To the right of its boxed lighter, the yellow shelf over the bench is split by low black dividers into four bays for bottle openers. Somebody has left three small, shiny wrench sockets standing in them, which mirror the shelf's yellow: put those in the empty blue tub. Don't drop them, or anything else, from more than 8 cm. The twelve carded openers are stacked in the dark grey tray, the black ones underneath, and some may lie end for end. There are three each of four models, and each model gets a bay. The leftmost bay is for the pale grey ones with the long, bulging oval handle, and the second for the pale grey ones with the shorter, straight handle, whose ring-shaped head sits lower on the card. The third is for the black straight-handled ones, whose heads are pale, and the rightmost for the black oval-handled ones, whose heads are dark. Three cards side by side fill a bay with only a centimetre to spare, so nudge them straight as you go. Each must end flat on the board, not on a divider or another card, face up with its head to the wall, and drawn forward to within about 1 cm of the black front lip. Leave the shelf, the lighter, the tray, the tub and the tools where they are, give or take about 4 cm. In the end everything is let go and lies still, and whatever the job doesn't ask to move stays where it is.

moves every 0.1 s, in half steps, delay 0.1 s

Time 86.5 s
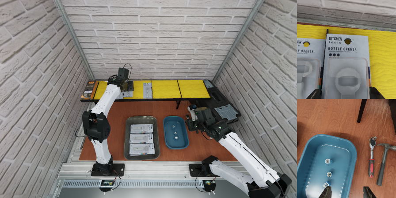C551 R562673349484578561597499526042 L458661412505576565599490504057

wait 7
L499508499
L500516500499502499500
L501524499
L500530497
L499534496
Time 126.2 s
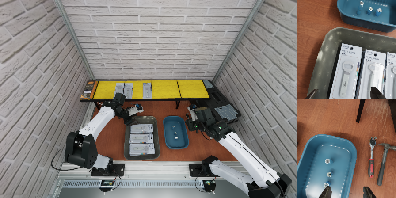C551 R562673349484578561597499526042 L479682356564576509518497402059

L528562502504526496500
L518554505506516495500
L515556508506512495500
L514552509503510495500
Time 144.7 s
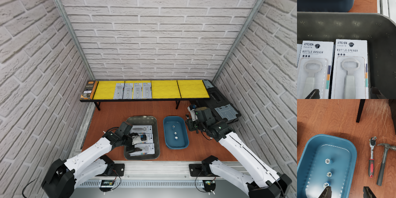C551 R562673349484578561597499526042 L484700319563577505507502400059

L513508488493508493500
L513504488493508493500
L512504486493508493500
L511504485492508494500
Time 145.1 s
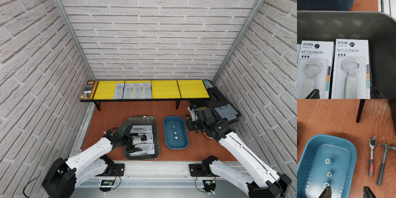C551 R562673349484578561597499526042 L484701319564577506506502400059

L511504485492508494500
L509504486493506495500
L506502492496504496500
L503500495
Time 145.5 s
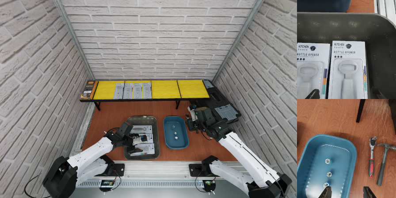C551 R562673349484578561597499526042 L485702318565576502504499400059

hold
hold
hold
hold
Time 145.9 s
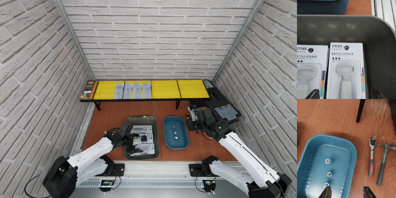C551 R562673349484578561597499526042 L486702317566575501503499400059

L499510499
L499518496
L499524496
L500522500
L501518504
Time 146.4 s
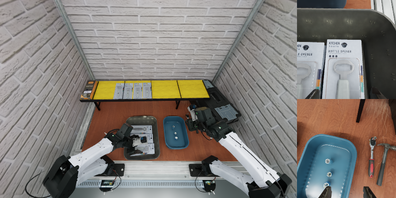C551 R562673349484578561597499526042 L485705316566575500503498400059

L503516506
L503516506
L504516507
L504512507
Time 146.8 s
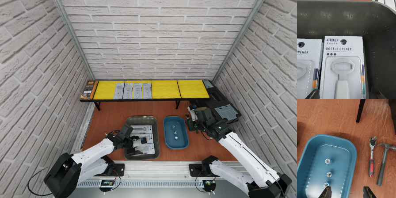C551 R562673349484578561597499526042 L485708316566575500503497400059

L504510507
L504512507
L503510506
L503506506
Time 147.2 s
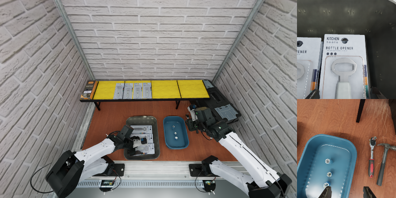C551 R562673349484578561597499526042 L486710317566575500503498400059

L501502504
hold
hold
hold
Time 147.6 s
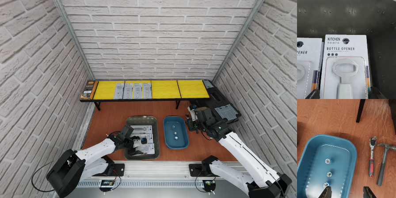C551 R562673349484578561597499526042 L486710317567575501503499400059

L500502500500500503495
L499502501500500503495
L499502501500500503494
L499500501500500503494
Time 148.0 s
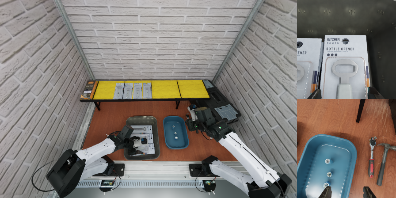C551 R562673349484578561597499526042 L486711317566575501502499400053

L499500501501500501494
L499500501501500501494
L499500501501500501495
L499500501500500503494
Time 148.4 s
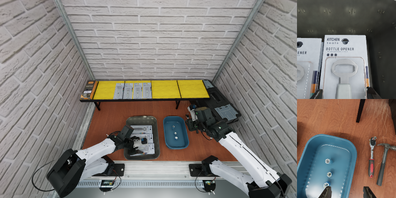C551 R562673349484578561597499526042 L486711317566575501502499400049

L499500501499500501494
L499500501500500500495
L499500501500500500495
L501476504500500500507
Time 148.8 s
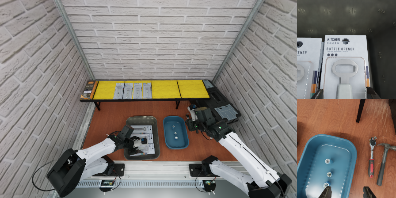C551 R562673349484578561597499526042 L486711317566575501502499400049

L504452507
L498422507
L493402507
L477392507499492499500
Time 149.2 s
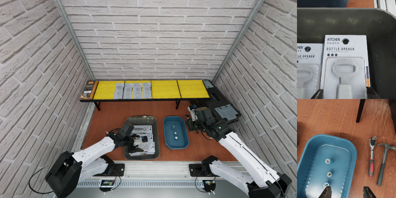C551 R562673349484578561597499526042 L487701319566575502502501400049

L464390511496486501500
L443402524493472501500
L427416536493462501500
L416426544492456500500
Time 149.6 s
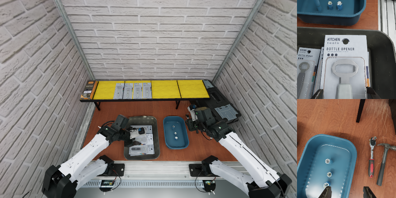C551 R562673349484578561597499526042 L479684326565575513517502402049

L417426545493456498500
L421422547496456496500
L425422548496456493500
L427422550496456493500
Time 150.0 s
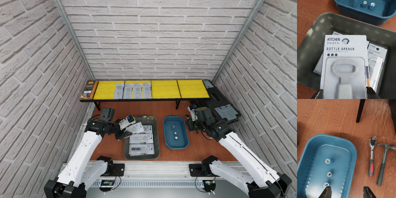C551 R562673349484578561597499526042 L464672336557576530545502411049

L428420551496456493500
L429418553499456493500
L428420557500454492500
L425424560499452493500
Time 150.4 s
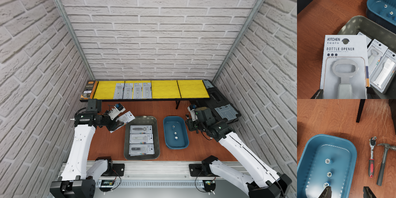C551 R562673349484578561597499526042 L451659346548576544566502425049

L421428565499450493500
L427444565499450493500
L433458566500452494500
L444472558500458494500
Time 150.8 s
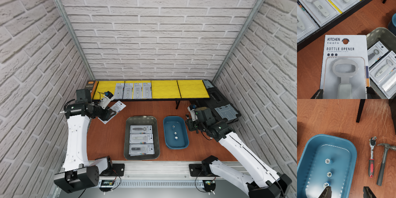C551 R562673349484578561597499526042 L439650356538576553582499442049

L443478568503458497500
L439480579507458499500
L440482580510458499500
L439486587511458501500
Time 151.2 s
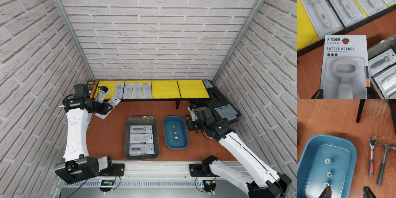C551 R562673349484578561597499526042 L432650364528578555590497458049

L437486592513456499500
L435486596514456501500
L434486597514456501500
L434486597515454502500
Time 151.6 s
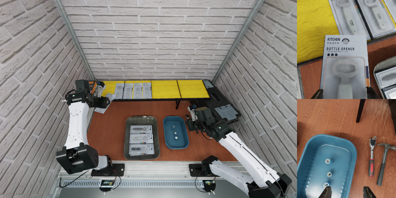C551 R562673349484578561597499526042 L425653375517579558597497475049

L435484596515456502500
L438488599515460502500
L439490600517464504500
L442494600518466502500
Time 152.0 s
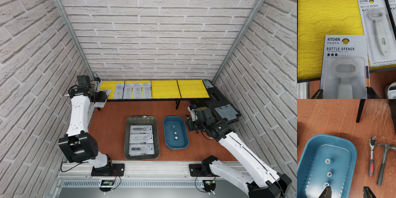C551 R562673349484578561597499526042 L416656387505580560600499493049

L450498596517474501500
L457494590517484501500
L463492582517490501500
L468490569515492502500
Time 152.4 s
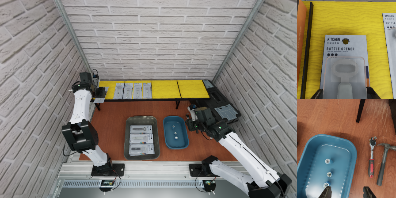C551 R562673349484578561597499526042 L411660399500580560600499501049

L473486559515494502500
L476482545515494502500
L477480540515494502500
L477482537515494502500
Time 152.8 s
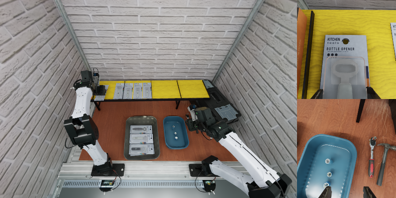C551 R562673349484578561597499526042 L410662403500579561600499501049

L475484541515494502500
L475486541514494501500
L474486540514494501500
L474484540514494501500
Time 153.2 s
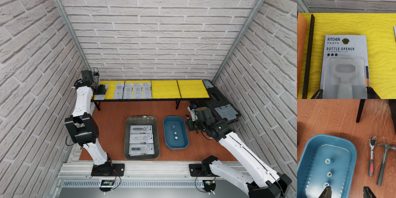C551 R562673349484578561597499526042 L409663406500579561600499501049

L475482536514494501500
L480480531514496501500
L482478525514496501500
L483478523514496501500
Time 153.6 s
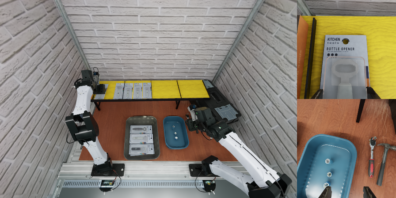C551 R562673349484578561597499526042 L408664408499579561600500502049

L483478523514496501500
L483478523514496501500
L486480521511496501500
L492486515508498500500
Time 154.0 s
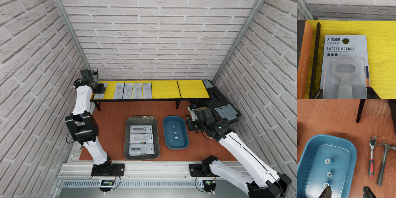C551 R562673349484578561597499526042 L406662410498576564600500503049

L500494508
hold
hold
L503504497
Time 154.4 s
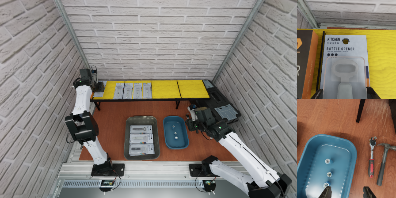C551 R562673349484578561597499526042 L405661411497575567600501504049

L503506497
L502504496
L502506496
L502504496
L502504496
L502504496
L502504496
L499514496
L499522496
L497524497
L494516500
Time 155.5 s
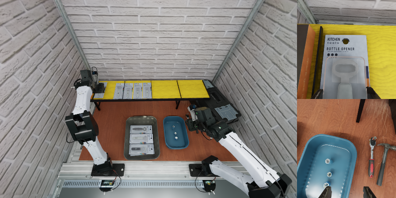C551 R562673349484578561597499526042 L406664410498576565600499503049

L493506504507502502500
L493502504508502503500
L494498500505502503500
L496496496
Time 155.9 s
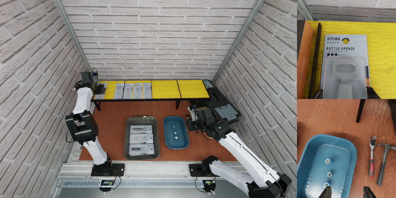C551 R562673349484578561597499526042 L405666411499575566600499503049

L490496495
L486496494
L486496494
L492496494
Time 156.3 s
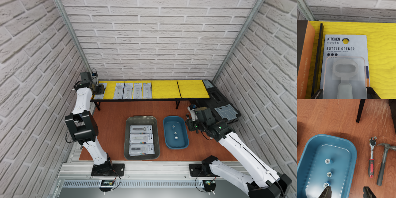C551 R562673349484578561597499526042 L404666411498575566600499504049

L499496496
L499496496
L499496496
L499496496
L499496496
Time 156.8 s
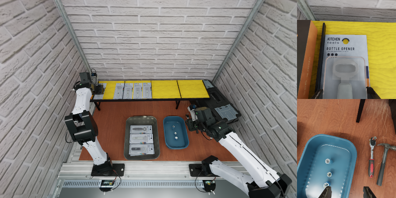C551 R562673349484578561597499526042 L404666411499575566600499503049

L499496496
L499496496
L499496496
L497496497
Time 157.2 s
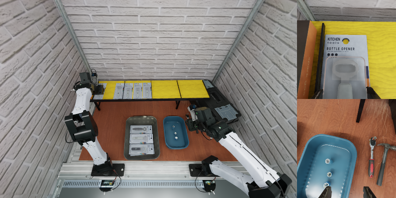C551 R562673349484578561597499526042 L404666411499575567600500502049

L497496497
L497496497
L497496497500498500514
L497496497500498500510
L499496499500498500505
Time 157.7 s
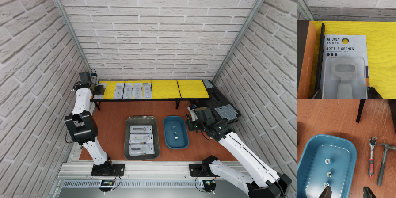C551 R562673349484578561597499526042 L405666410500574567600499501060

L494500500
L496502501
L496502501
L497474497
L497446494499500501500
L510436469500512503500
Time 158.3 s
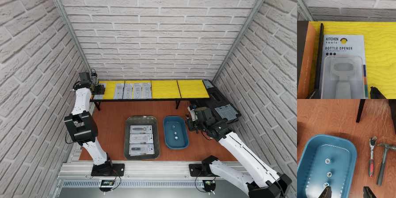C551 R562673349484578561597499526042 L404663410498575566600500502059

L525442448500524500500
L541470429496534498500
L552476421496542496500
L560480420497546494500
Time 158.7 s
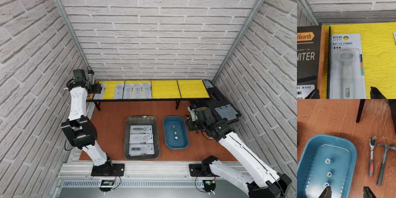C551 R562673349484578561597499526042 L404654401502574567600503494059

L561482421496548493500
L569484422496550493500
L575488422499552493500
L576496426498548491500
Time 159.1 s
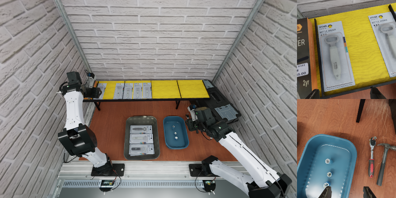C551 R562673349484578561597499526042 L410650388513575565597503476059

L584504432498548491500
L590510441498550491500
L591516445498548491500
L596522451498548491500
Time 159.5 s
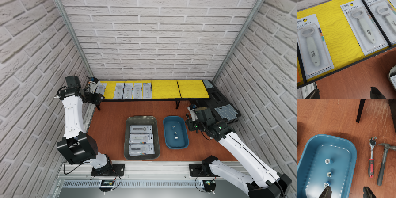C551 R562673349484578561597499526042 L417650379523576561592503461059

L606524456500548492500
L610526458500548492500
L607526458502548490500
L603526459502546490500
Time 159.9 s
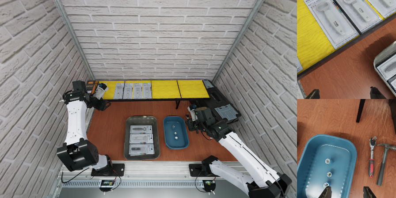C551 R562673349484578561597499526042 L431655371536577553582502442059

L600526459502546490500
L600526459502546490500
L598526460502546490500
L596528460502544490500
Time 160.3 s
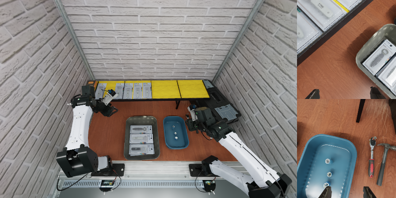C551 R562673349484578561597499526042 L442660364544578545571501429059

L593532460503544489500
L590534457503544489500
L589532458503544489500
L587534457503544489500
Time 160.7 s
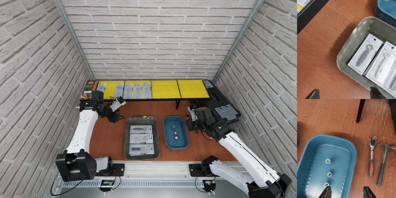C551 R562673349484578561597499526042 L455668356552578534554500416059

L584536456503544489500
L583538455503542489500
L583538455502542487500
L585538454502542487500
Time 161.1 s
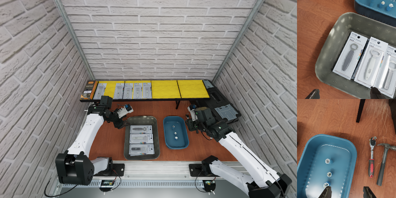C551 R562673349484578561597499526042 L465676348558579523537500407059

L582538453502542487500
L580538452502542487500
L579540453502542487500
L579538453501542486500
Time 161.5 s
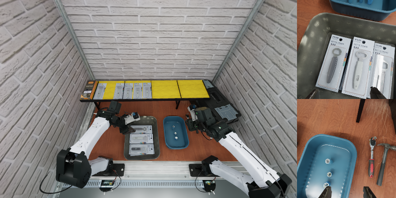C551 R562673349484578561597499526042 L474684341561579511519499402059

L564546464499534487500
L550552474498524489500
L538552482496518490500
L535544485498514489500
